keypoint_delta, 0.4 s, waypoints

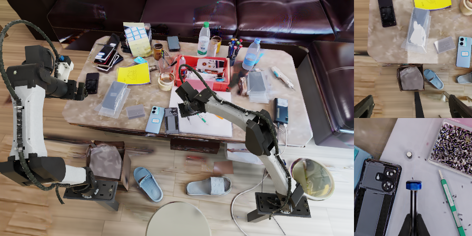R 55 867 585, -17 89 42, 95 4 31, 8. L -379 626 499, 5 88 48, 100 -1 -8, 93. Camera 944, 1 85 53, 100 -1 0

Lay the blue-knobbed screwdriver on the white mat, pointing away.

R485527501552504510540503489 L500500500
